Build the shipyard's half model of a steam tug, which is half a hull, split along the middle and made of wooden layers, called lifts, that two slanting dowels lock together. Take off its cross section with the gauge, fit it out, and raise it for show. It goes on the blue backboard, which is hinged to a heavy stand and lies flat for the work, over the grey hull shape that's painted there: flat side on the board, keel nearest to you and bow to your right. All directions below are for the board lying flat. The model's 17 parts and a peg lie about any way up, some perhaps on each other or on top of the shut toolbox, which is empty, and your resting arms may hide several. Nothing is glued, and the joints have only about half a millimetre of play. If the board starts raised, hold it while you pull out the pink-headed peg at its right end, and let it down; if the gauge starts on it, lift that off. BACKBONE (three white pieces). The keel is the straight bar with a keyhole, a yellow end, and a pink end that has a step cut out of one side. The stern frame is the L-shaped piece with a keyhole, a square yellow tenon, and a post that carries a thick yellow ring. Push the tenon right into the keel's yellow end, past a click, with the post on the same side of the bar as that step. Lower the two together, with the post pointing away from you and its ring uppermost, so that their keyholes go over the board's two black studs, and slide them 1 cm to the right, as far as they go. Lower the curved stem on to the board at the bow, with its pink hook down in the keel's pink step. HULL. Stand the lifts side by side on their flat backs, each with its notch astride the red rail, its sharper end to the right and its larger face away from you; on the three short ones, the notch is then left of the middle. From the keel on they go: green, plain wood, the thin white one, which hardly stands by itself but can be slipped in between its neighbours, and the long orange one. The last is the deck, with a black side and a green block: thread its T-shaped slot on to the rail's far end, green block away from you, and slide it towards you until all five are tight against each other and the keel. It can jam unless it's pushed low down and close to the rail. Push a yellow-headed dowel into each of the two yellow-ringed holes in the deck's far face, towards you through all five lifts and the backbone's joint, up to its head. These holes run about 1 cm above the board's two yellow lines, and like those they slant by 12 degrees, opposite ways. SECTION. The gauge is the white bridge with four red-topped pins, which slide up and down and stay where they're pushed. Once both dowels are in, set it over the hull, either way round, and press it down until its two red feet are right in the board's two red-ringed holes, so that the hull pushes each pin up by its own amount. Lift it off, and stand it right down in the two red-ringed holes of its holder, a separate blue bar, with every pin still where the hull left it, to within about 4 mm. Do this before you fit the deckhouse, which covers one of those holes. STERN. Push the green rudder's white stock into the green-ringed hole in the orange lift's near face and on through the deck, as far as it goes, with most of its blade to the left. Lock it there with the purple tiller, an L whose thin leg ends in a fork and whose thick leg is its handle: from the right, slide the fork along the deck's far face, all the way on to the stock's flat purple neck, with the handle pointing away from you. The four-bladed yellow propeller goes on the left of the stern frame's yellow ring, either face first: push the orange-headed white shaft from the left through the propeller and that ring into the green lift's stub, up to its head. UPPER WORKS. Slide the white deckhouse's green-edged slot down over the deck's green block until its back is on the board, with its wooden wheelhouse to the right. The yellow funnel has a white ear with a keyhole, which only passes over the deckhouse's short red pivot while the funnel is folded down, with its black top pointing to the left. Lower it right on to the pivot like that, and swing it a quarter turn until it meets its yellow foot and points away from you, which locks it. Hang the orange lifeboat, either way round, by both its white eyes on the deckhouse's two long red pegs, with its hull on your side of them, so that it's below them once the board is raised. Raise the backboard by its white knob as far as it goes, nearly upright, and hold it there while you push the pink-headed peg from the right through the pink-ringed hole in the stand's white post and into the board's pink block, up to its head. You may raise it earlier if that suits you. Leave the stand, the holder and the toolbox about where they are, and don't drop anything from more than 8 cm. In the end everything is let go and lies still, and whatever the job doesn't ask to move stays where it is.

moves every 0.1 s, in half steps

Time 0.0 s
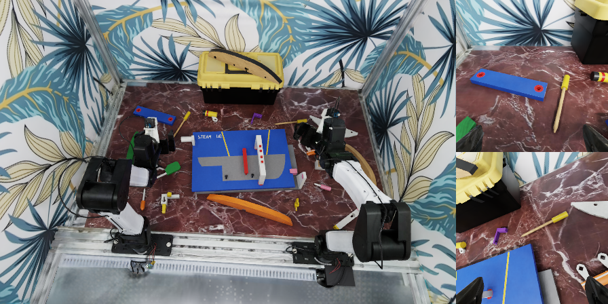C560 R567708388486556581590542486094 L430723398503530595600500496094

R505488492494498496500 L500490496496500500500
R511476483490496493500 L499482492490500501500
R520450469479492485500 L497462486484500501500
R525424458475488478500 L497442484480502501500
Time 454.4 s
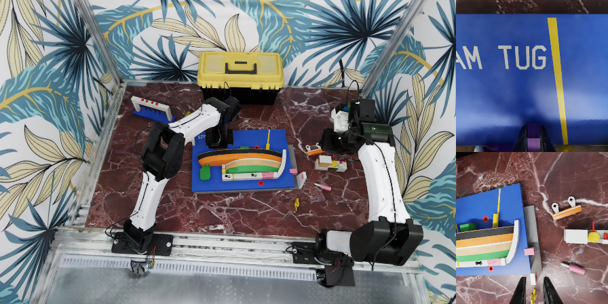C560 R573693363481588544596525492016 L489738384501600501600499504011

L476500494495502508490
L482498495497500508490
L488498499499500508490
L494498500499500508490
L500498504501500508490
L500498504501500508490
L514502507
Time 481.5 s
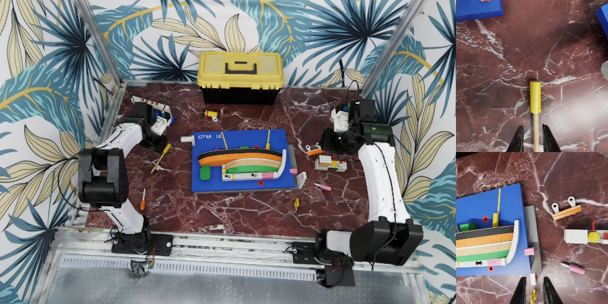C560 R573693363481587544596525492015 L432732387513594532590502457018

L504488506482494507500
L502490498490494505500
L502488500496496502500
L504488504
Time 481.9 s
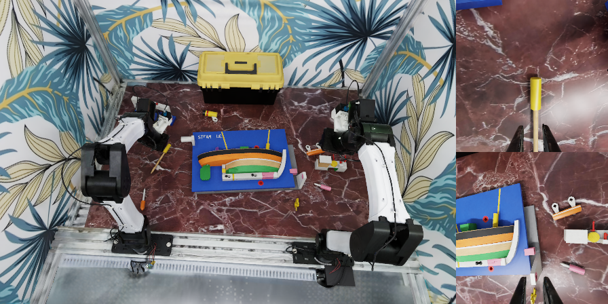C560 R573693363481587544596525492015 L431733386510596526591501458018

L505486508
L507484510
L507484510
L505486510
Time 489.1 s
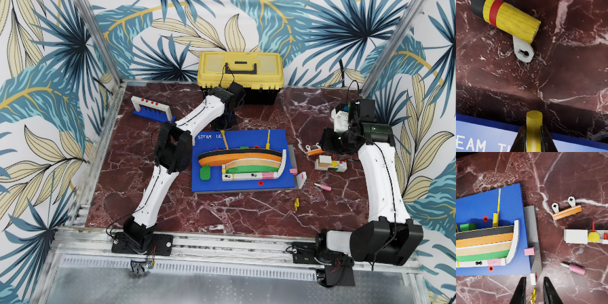C560 R573693363481587544596525492015 L490736410492596526597502525013

L500490500
L502490498
L502494498
L502498498
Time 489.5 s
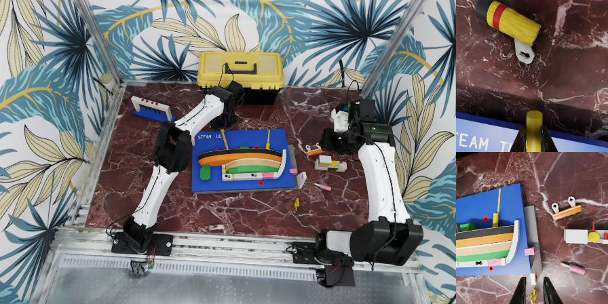C560 R573693363481587544596525492015 L489735411492596527597501525013

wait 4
L504500500
L504500500
L504500500
hold
L504500496
L501500492
L501502488502500502490
L499504484
L501506488
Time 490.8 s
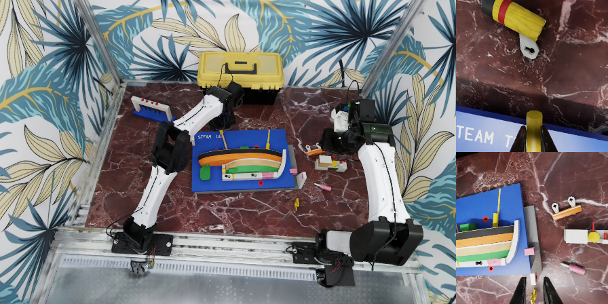C560 R573693363481587544596525492015 L488735409492596526597501525013

L503506492
L506506494
L507508492
L507506492
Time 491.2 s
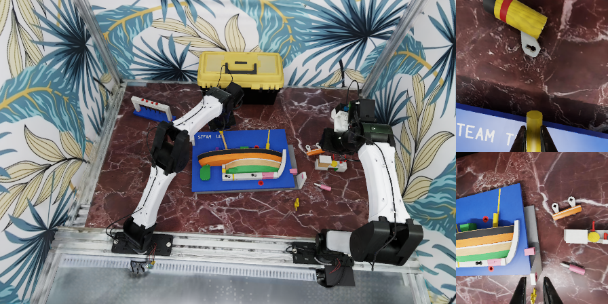C560 R573693363481587544596525492015 L488734408492596526597501526013

L507506488
L509508483
L509510479
L510510475
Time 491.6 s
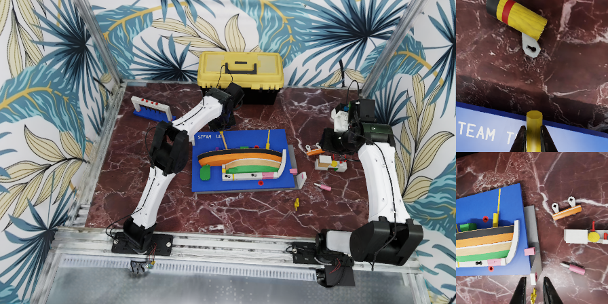C560 R573693363481587544596525492015 L488734408492595529597500526013

L512512473
L514514473
L514516475
L514516475494502500490
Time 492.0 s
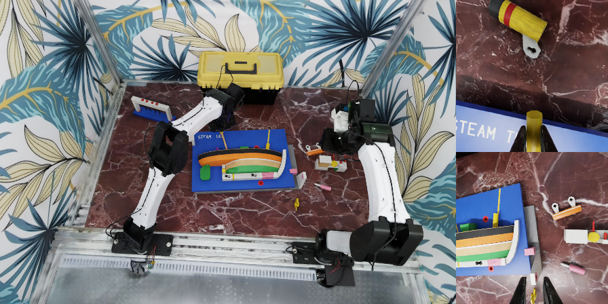C560 R573693363481587544596525492015 L488733408492595530596500527013

L514518475494502500490
L514518475494502500490
L514516475492502501490
L510516475492504501490
L509516477492504501490
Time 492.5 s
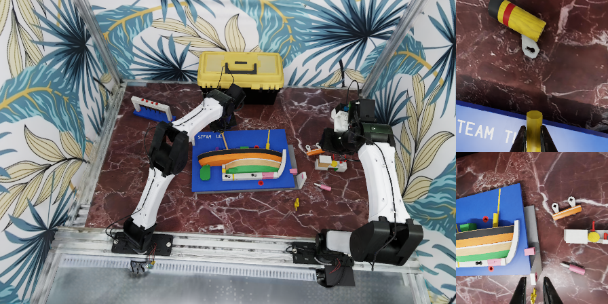C560 R573693363481587544596525492015 L489734407492595531596500527013

L509516477492504501490
L503502492
L491494513
L487494519504496500490
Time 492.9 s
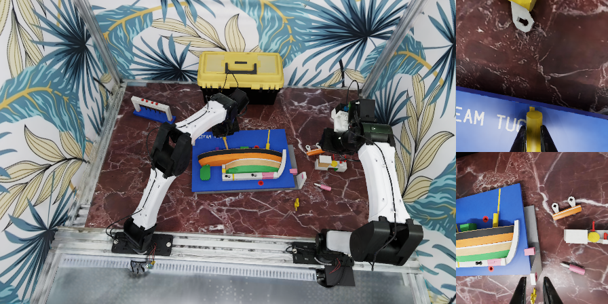C560 R573693363481587544596525492015 L492736402492596526597502524013

L491494519504496500490
L493494516
L493492516
L495494514
L495494514
L495496512
L495500510
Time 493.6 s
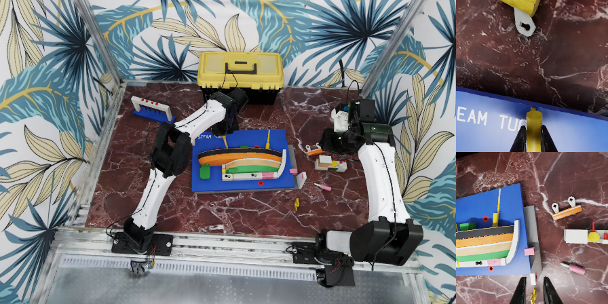C560 R573693363481587544596525492015 L491735403492596526597501525013

L497502508
L498504506
L498504504
L500504502
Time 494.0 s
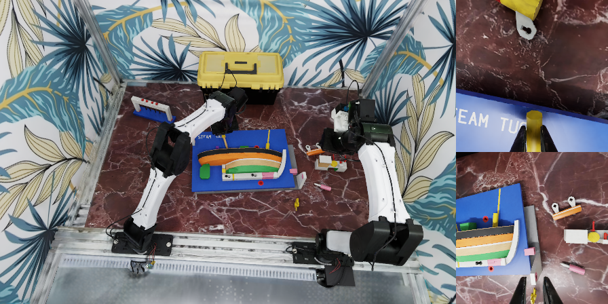C560 R573693363481587544596525492015 L491735404492596526597501525013

L500504502
hold
L511508485494502500508
L522512469486504499500
L521518449482504497500
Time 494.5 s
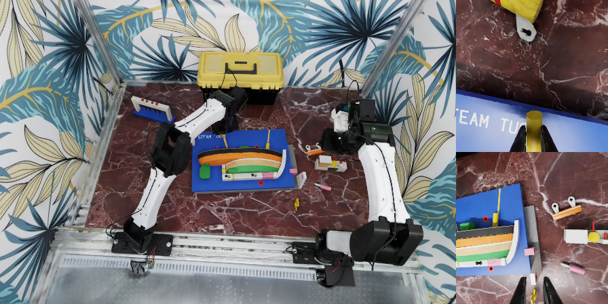C560 R573693363481587544596525492015 L491734404492596527597502525014

L515526429478506497500
L509524423478504497500
L505510422482504497500
L513502423484506499500
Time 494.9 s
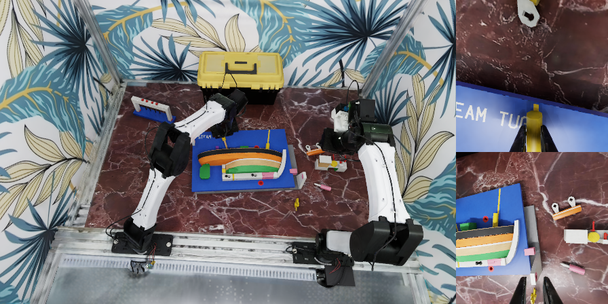C560 R573693363481587544596525492015 L491736401493597524596500526014

L521498426484506501500
L527502426484506501500
L530504430486506501500
L521504428486504499500
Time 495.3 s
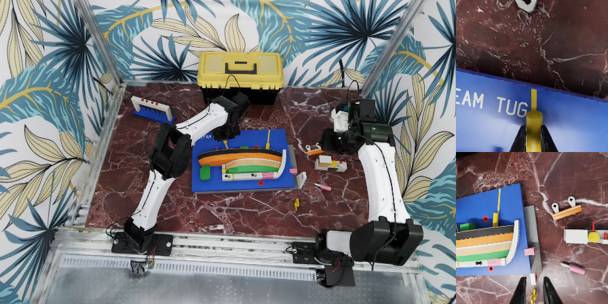C560 R573693363481587544596525492015 L493736398491597524597502525014

L515504423486504497500
L513504427486504497500
L514504435486504497500
L512504445486504497500
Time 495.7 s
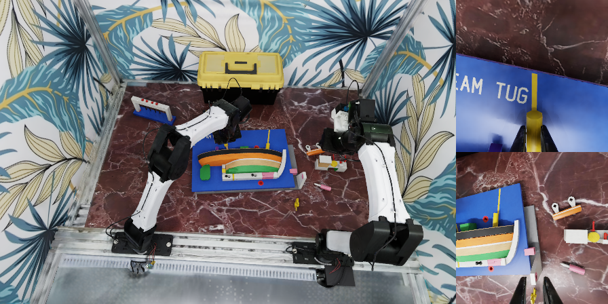C560 R573693363481587544596525492015 L493736394492597524597502525014

L509502457488502499500
L508500463492502499500
L506500470494502498500
L504498476496500498500
L503496480498500498500
L501494484500500498500
L501494486
L503494484
L505494484
L505494484
L505494484
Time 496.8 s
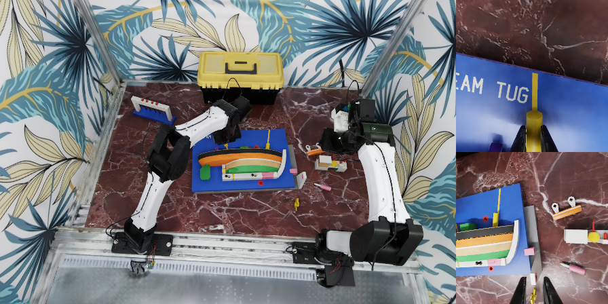C560 R573693363481587544596525492015 L493736394492597525597501525014

L503494484
L501496486
L501496488
L503496490
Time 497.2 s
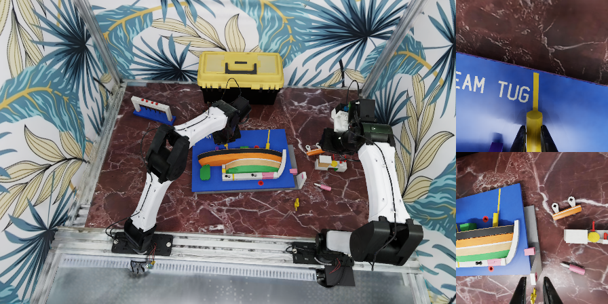C560 R573693363481587544596525492015 L493736394493596526597500526014

L503498490
L503498490
L503498490
L501498492
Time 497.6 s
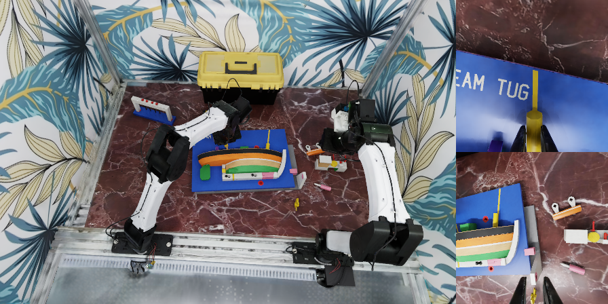C560 R573693363481587544596525492015 L493736393493596525597501526014

L502498494
hold
hold
hold
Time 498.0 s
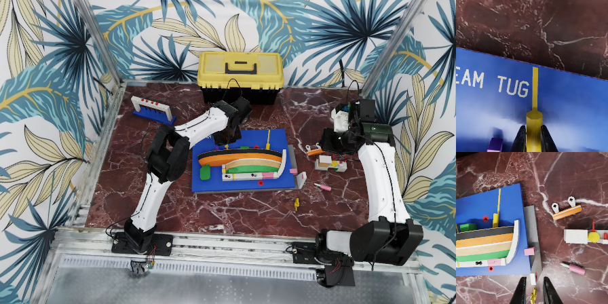C560 R573693363481587544596525492015 L494736393493597525597501525014

hold
hold
hold
hold
L498498502500498500514
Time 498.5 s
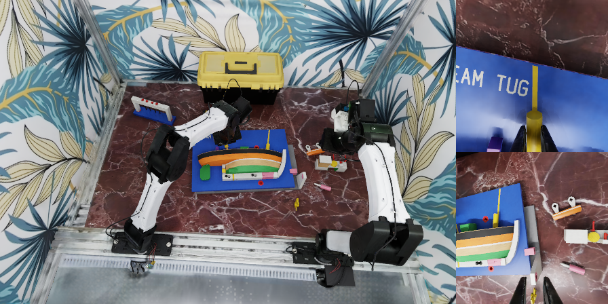C560 R573693363481587544596525492015 L494736392493597524597501525016

L498498502500498500511
L500500504502498500506
L501504508
L503508510
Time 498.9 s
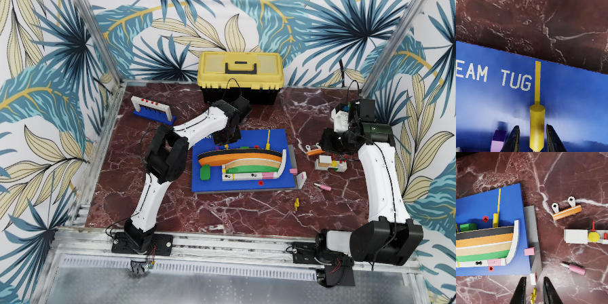C560 R573693363481587544596525492015 L493735392493597523597501526025

L503508510
L501508508
L501506508
L500510506488502499500
L500516504474502496500
L502524500459504493500
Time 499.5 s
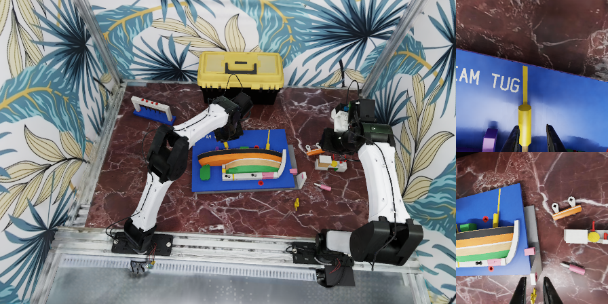C560 R573693363481587544596525492015 L496732395498597523596496526025

L491542487447506493500
L482548471452506499500
L482540463464506502500
L487530461474506504500
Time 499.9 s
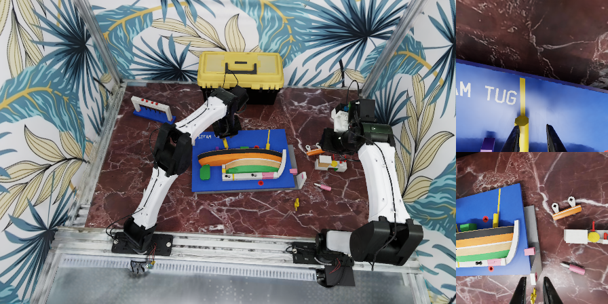C560 R573693363481587544596525492015 L495734396501600510596496527025

L488526469480506505500
L490526473482506505500
L490526475484506505500
L493526480486504505500
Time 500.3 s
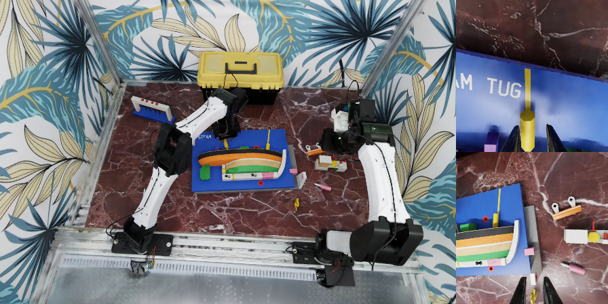C560 R573693363481587544596525492015 L495735393500600504597499525025

L495520490492502503500
L498512496
hold
hold
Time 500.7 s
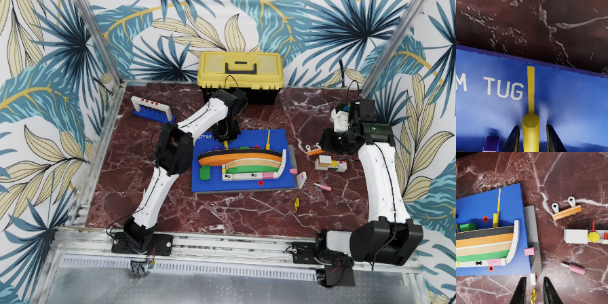C560 R573693363481587544596525492015 L494737392500600501597500524025

L500500502502500500475
L500500502500500500475
L502498504502500500487
L502498504502500498487
L504498504502500498487
L502498504
L504498504
L502498504
hold
L511498487498500498508
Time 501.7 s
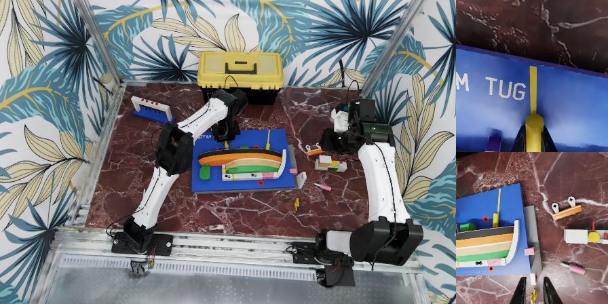C560 R573693363481587544596525492015 L494737392499600500597501524013

L518500473494500498500
L512504461490500499500
L507508449486502499500
L505504448486502499500
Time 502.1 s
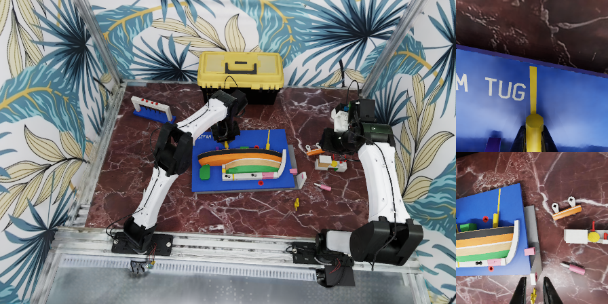C560 R573693363481587544596525492015 L494738392500600502597500524014

L500500444486502501500
L506498441484502503500
L512496439482502503500
L512498439482502503500
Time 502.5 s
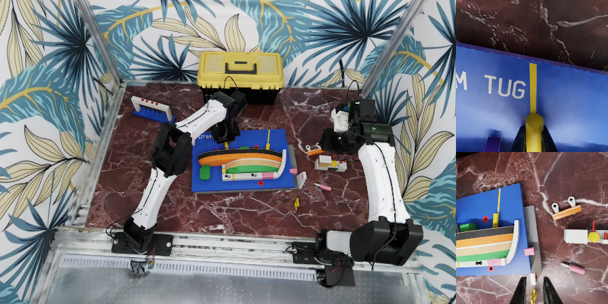C560 R573693363481587544596525492015 L494738391501600503597498524014

L512500437482502503500
L512500437482502503500
L512500437482502503500
L509498447484500503500
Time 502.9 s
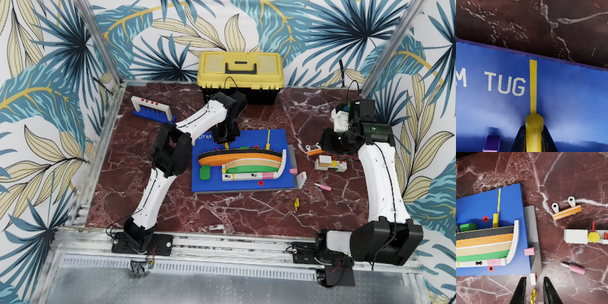C560 R573693363481587544596525492015 L494738391500600503597499524014

L507498455486500503500
L506498464488500503500
L506498468492498503500
L504496474494498502500
L503496480
L503496482496498502500
L503496482
L503496482
L503496482
L503496482
L503496482
L503496482
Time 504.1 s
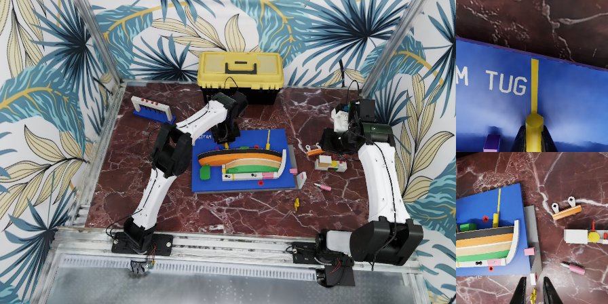C560 R573693363481587544596525492015 L494738391499600504597500525014

L503496484
L503496484
L503496486
L503496486
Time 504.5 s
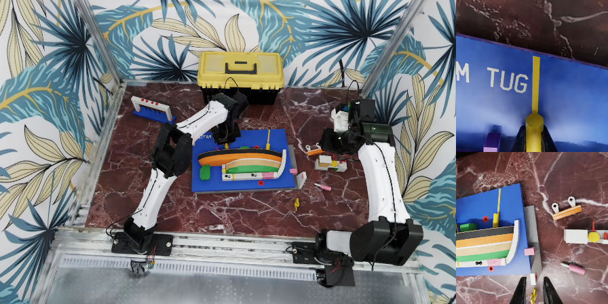C560 R573693363481587544596525492015 L494737390499600504597500526014

L503498488
L503496488
L503496490
L501496490
L501498492
L501498492
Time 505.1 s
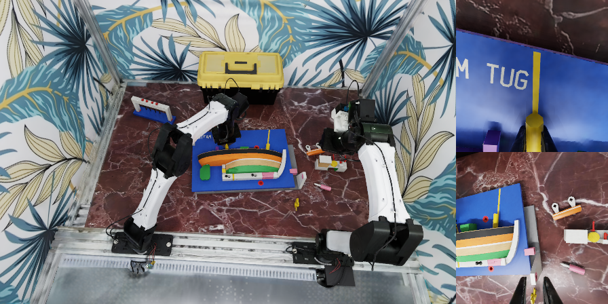C560 R573693363481587544596525492015 L494737389499600503597501526014

L502498494
hold
L497498510
L495498518508500501500
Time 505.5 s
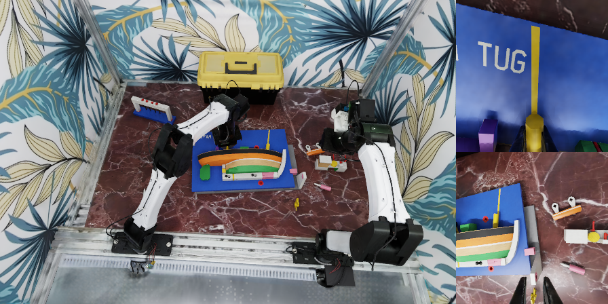C560 R573693363481587544596525492015 L495737386500600498597501525014

L493498520508500501500
L493498520508500501500
L493498520508500501516
L495498520508500501516
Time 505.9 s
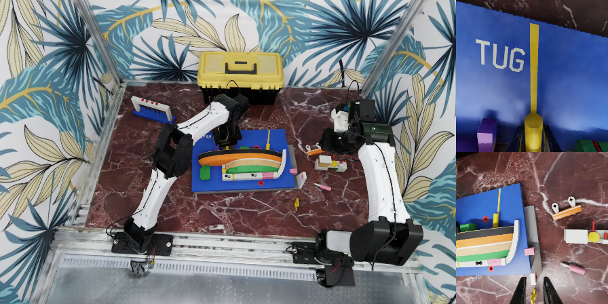C560 R573693363481587544596525492015 L496737386500600498597500525024

L495498520508500501510
L493498520508498501500
L495498518508500501500
L497498516508500501500
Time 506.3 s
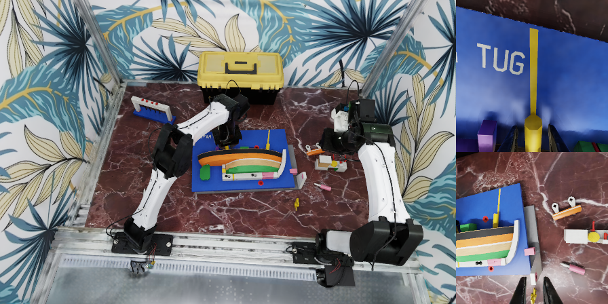C560 R573693363481587544596525492015 L496737387500600499597500525029

L499498512
L499498508
L495496520508500501500
L494496530512500503500
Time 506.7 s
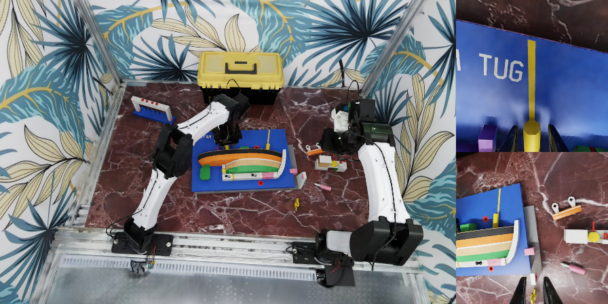C560 R573693363481587544596525492015 L495737388499600503597501525029

L492494537514500503500
L494494532510500501500
L494496530510500501500
L494500526508500501500
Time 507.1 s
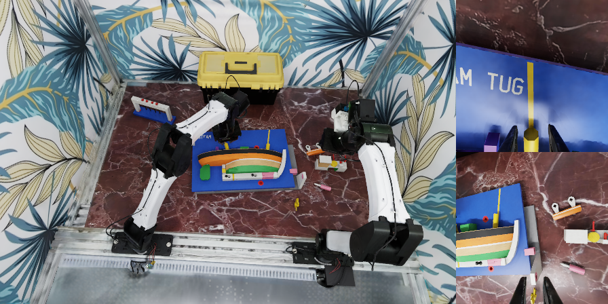C560 R573693363481587544596525492015 L495736392498600509597500524029

L494504524508500503500
L494504526508500503500
L494504526508498503500
L496506528508498503500
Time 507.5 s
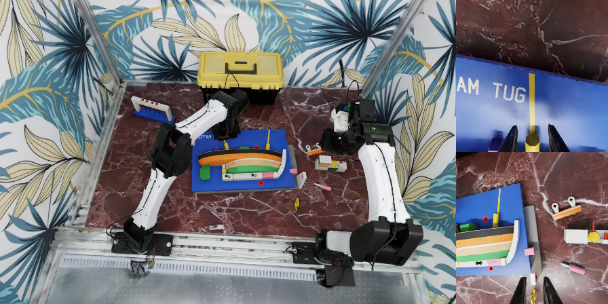C560 R573693363481587544596525492015 L494735395497599513597500524029

L495510522
L497512516
L497516510
L496520506
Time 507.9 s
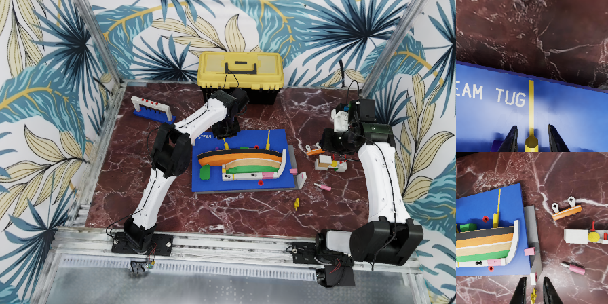C560 R573693363481587544596525492015 L493734397496599515597500524029

L498520506
L498520506
L498520504
L498520502
L498518498
